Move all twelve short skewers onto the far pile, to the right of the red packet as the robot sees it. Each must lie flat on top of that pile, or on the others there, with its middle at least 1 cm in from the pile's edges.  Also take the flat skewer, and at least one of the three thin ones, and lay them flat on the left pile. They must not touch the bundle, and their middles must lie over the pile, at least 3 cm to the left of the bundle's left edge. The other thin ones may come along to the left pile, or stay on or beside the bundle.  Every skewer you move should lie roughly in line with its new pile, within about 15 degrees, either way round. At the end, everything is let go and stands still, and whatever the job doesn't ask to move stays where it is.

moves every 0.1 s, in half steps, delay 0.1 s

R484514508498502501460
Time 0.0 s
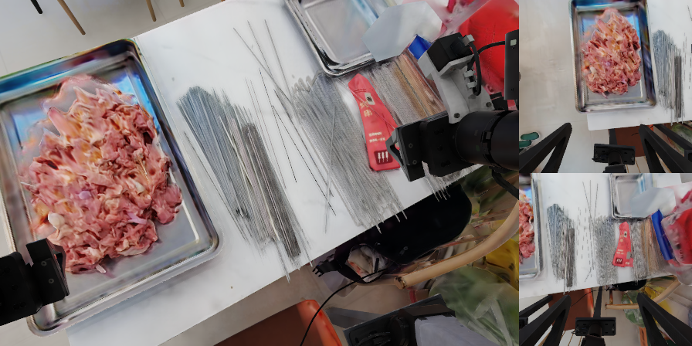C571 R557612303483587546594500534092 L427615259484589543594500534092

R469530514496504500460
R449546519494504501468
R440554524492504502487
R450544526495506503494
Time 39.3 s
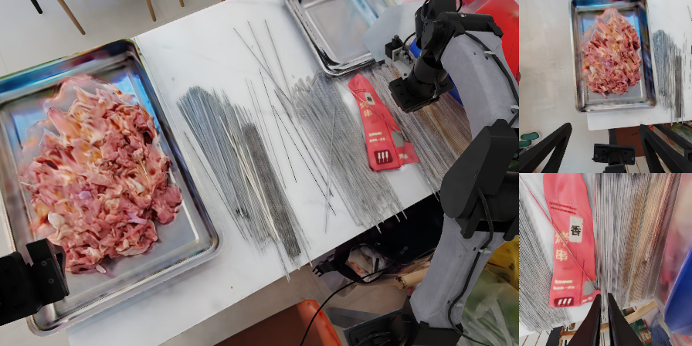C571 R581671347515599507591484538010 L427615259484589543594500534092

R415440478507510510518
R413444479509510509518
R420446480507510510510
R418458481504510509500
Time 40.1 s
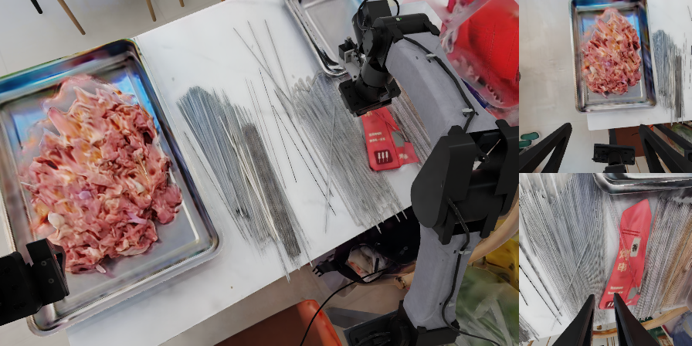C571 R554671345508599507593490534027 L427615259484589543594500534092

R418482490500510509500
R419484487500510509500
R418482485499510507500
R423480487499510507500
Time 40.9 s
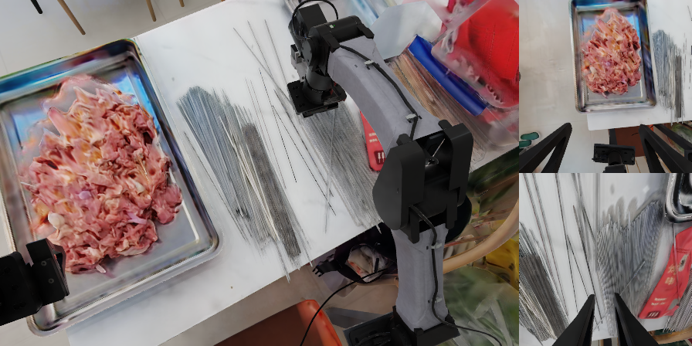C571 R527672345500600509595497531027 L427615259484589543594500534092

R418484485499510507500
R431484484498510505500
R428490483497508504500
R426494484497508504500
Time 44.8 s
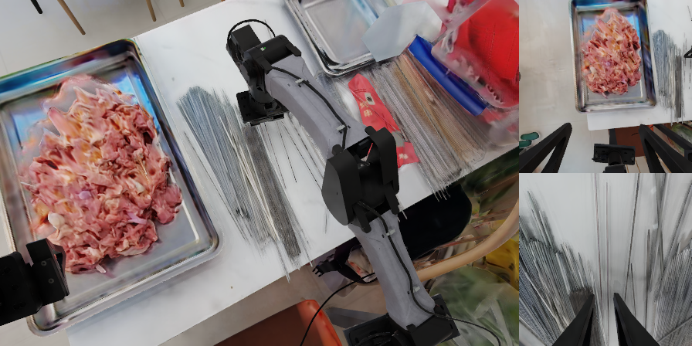C571 R503684346498599511596500526027 L427615259484589543594500534092

R503492501
R503492501
R500492500
R500492500
R500492500
R503492501
R503490501
R500492500
R500492500
R502506499499500498495
R501516497496500497495
R501520497496500497493
R503528496494500496500
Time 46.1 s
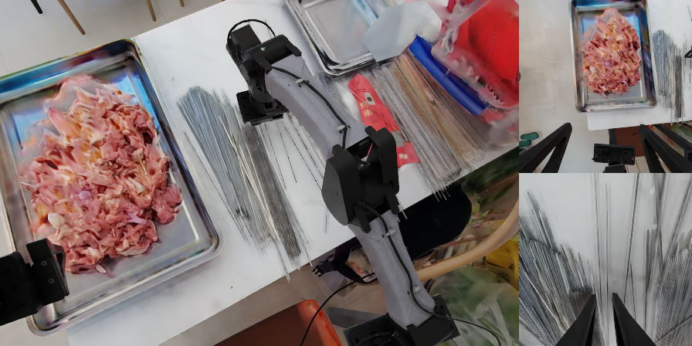C571 R503683346498599511596499526022 L427615259484589543594500534092

R506536493494500496500
R506538493491500495500
R505536491491500495500
R505540491491500495500
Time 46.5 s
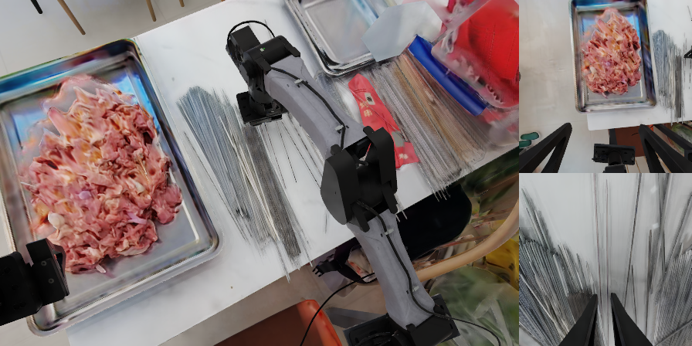C571 R503685346498599510596499526019 L427615259484589543594500534092

R507534490494500496500
R505530491494500496500
R505530491494500496500
R504526494
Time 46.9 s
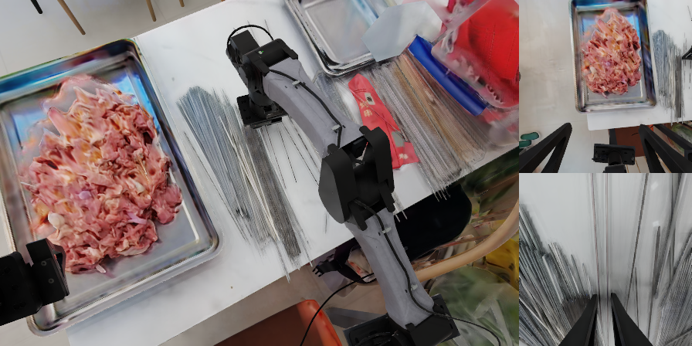C571 R503687345500600508596498526019 L427615259484589543594500534092

R504526494
R504526494
R504526494
R504526494
R504526494
R504526494
R504524494
R504526494
R504524494
R504526494
R504526494
R504524494
R504526494495500498495
R504526494495500498495
R504524494495500498492
R504524494495500498493
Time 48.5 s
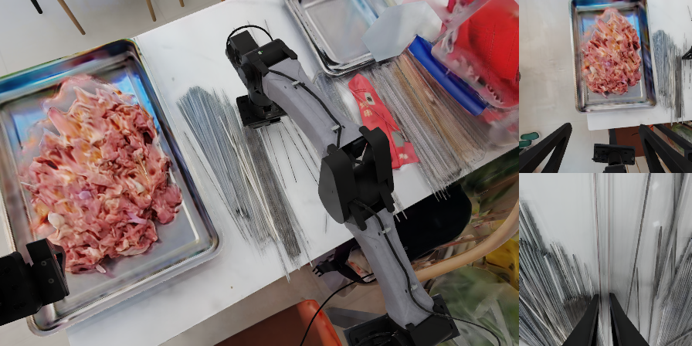C571 R503687345499600508596499527014 L427615259484589543594500534092

R503524492495500498495
R501524493495500498495
R500526491495500498495
R498524492
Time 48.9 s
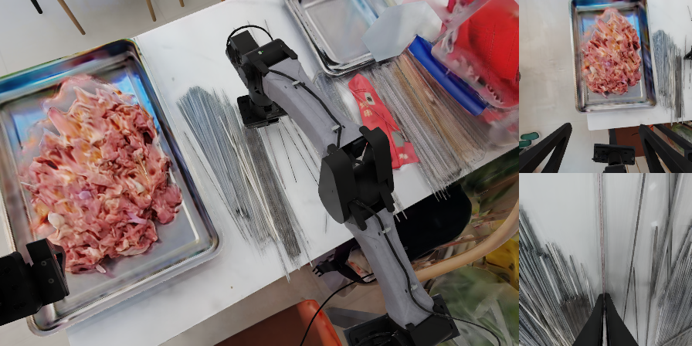C571 R504687346501600509596497527003 L427615259484589543594500534092

R498524492494500501500
R499524494494500501500
R498524492494500501506
R498524492
R498524492494500501500
R498526492494500501500
R498524490494500501500
R498524490
R498524492
R498524492
R498524492
R498524490
R498524492
R498524492
R498524492
R498524490
R498480490499500503500
R499434489503500505500
R503406483
R509378476
R531348477504498503500
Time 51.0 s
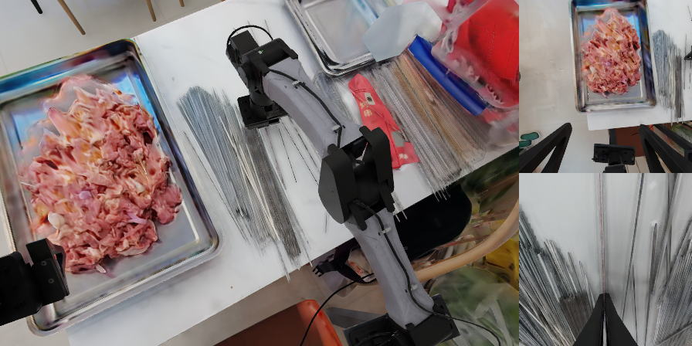C571 R504686345502600507596496527003 L427615259484589543594500534092

R526362485507498506500
R544352486511496504500
R567372497514496502500
R586390504516496501500
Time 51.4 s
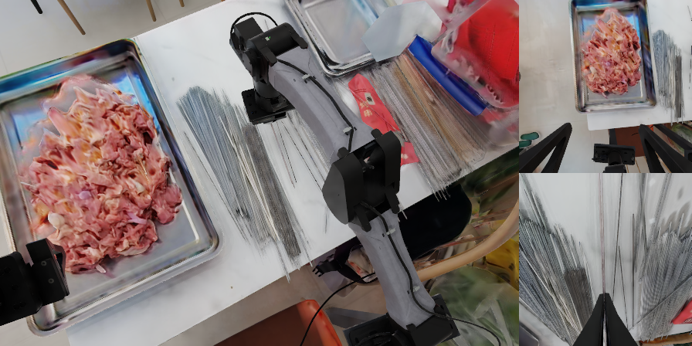C571 R508676342503600505596496528003 L427615259484589543594500534092

R584412509517498499500
R579430523521496501500
R574440527523494502500
R568442523523492502500
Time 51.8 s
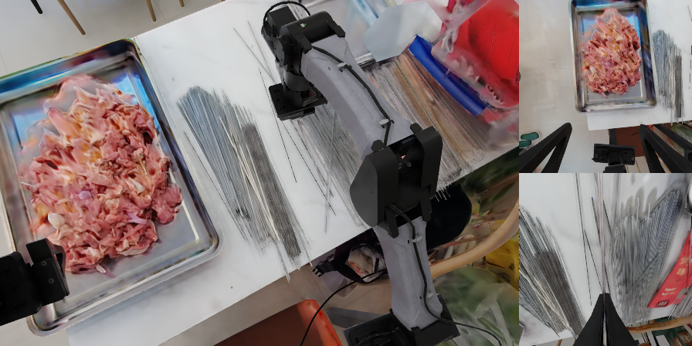C571 R523671341506600503596493528003 L427615259484589543594500534092

R574436527525494502500
R577432532528494502500
R572434530527494501500
R575436529527492501500
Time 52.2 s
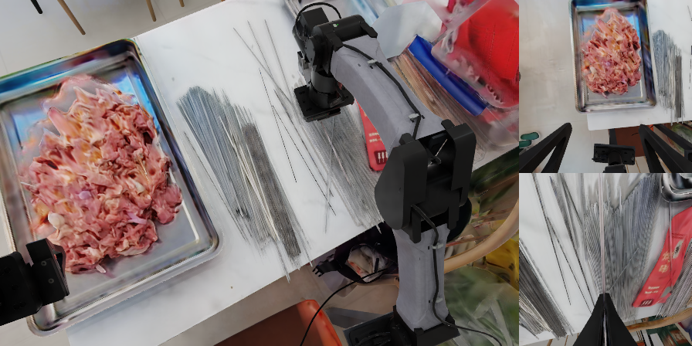C571 R536672341508600503595491530003 L427615259484589543594500534092

R577438528526492499500
R574440525526492499500
R577438528526494499500
R582438528525492497500
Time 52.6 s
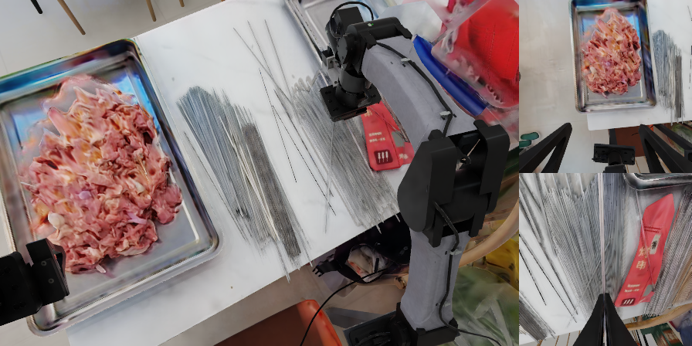C571 R549672342510599505594489531003 L427615259484589543594500534092

R574438527525492497500
R580440524524492495500
R582440524524492495500
R575440524524492495500
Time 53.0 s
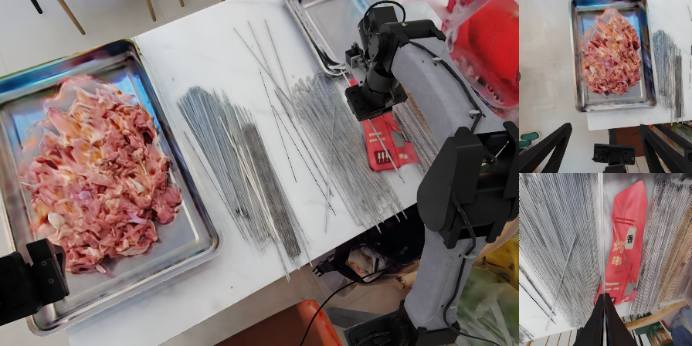C571 R561672343511599506594487533003 L427615259484589543594500534092

R580440524526492494500
R584440523525492493500
R577440523523492493500
R578452525522492494500
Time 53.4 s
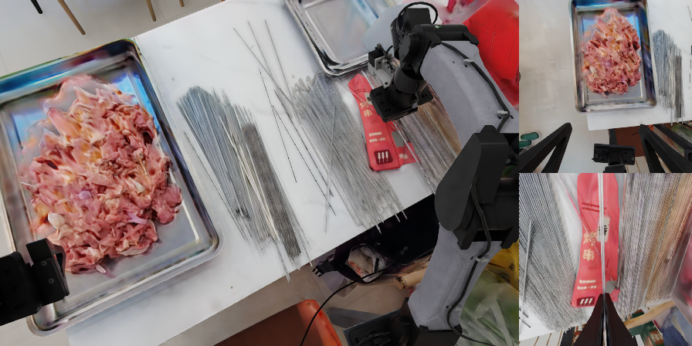C571 R574673343513599507593485535003 L427615259484589543594500534092

R578466525519492493500
R575478522516492492500
R571496524514494496500
R567516526510494498500
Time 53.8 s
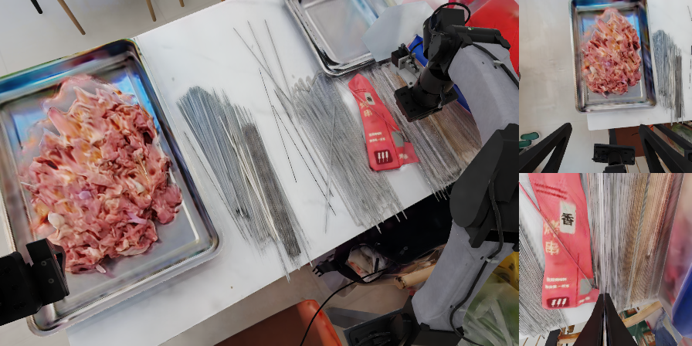C571 R587673344514599509592483536003 L427615259484589543594500534092

R549518525511494499500
R532532525509496500500
R515532528512496501500
R507522530512496501500
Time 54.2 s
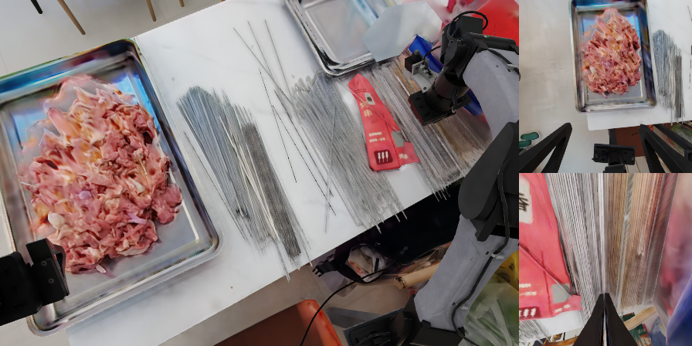C571 R595679345515599508591483537003 L427615259484589543594500534092

R503520530512496501500
R504516527512498503500
R503516525512500503500
R502510519510500502500
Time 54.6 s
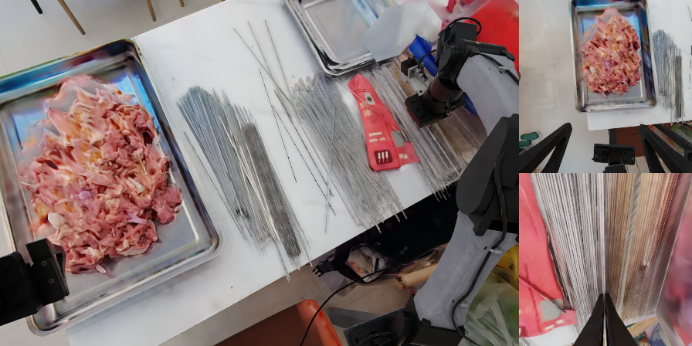C571 R596684347515598509591482538003 L427615259484589543594500534092

R501512517510500502500
R501514517508500503500
R501518517508500503500
R494512516508502503500
R490506516508502503500
R490506516508502503500
R492506517508502503500
R496506515508504503500
R496506515508504503500
R496506515508504503500
R496506515508504503500
R496506515508504503500
R496506515508502503500
R496506515508504503500
R496506515508504503500
R496506515508504503500
R496506515508504503500
R496506515508504503500
R496506515508504503514
R496506515508504503507
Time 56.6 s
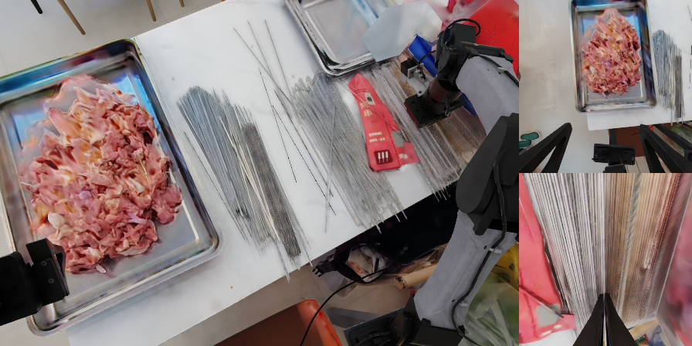C571 R596685347516598510591481538005 L427615259484589543594500534092

R493508514509502505500
R487508510508502507500
R490508511507502506500
R490508511507502506500
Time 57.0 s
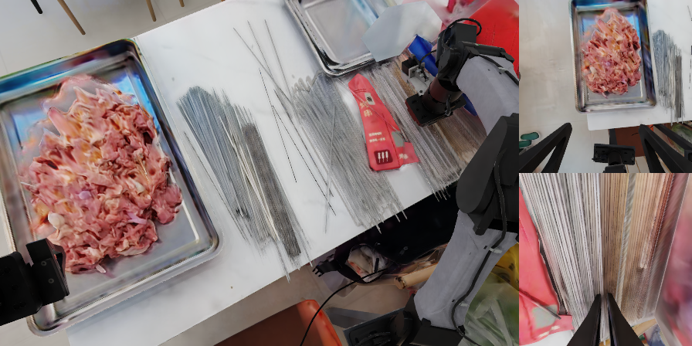C571 R597684347517598511591480538010 L427615259484589543594500534092

R490508511507502506500
R489464510511502506500
R489420510515502504500
R485392501515502504500
R480364496518502505500
R456354492517502508500
R433354489518502509500
R415374484514500511500
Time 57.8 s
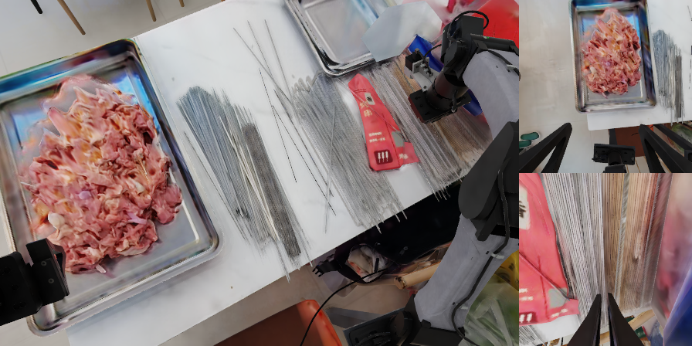C571 R594677346515598511591482537010 L427615259484589543594500534092

R408408473507500514507
R409430466502502514507
R415442465501504513500
R411446462503504512500
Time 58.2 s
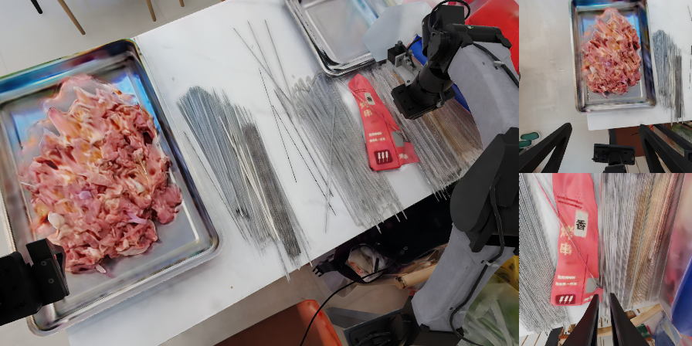C571 R581671344511599511591486539016 L427615259484589543594500534092

R407448462503504512500
R416448467505504511500
R416446471505504511500
R415446469505506511500
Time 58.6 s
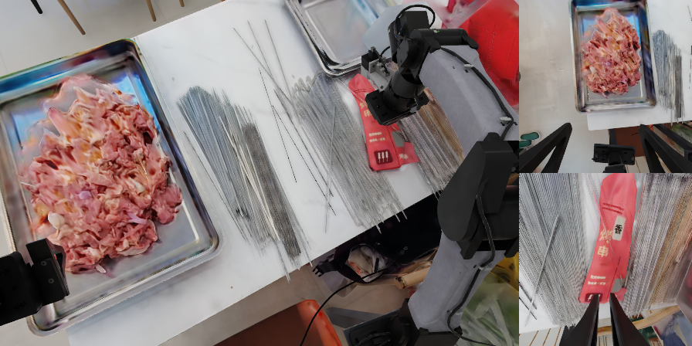C571 R567672340507599508591490540016 L427615259484589543594500534092

R421446469505506511500
R418454468501504513500
R418462468499504512500
R423466468499506512500
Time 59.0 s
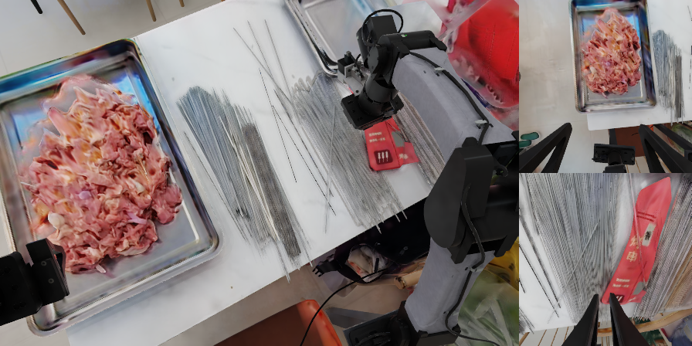C571 R553672337504600505591494541016 L427615259484589543594500534092

R417472473499504512500
R414478476496504511500
R422480479496504511500
R416486486499506512500
